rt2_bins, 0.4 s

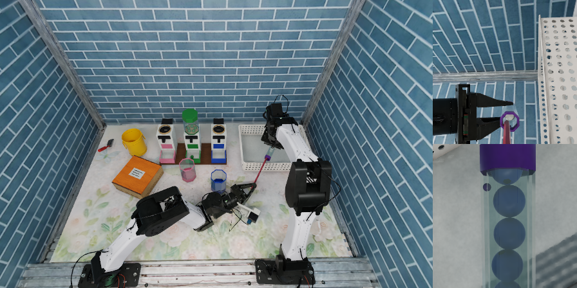R 482 -331 144, 42 -24 -87, -49 -87 0, 25. L 285 -215 110, 50 -86 13, 13 -7 -99, 7. Camera -120 -62 867, 64 -1 -77, -1 -100 0

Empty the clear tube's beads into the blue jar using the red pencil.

0 127 128 127 128 128 128 229 105 154 120 141 139 130 255
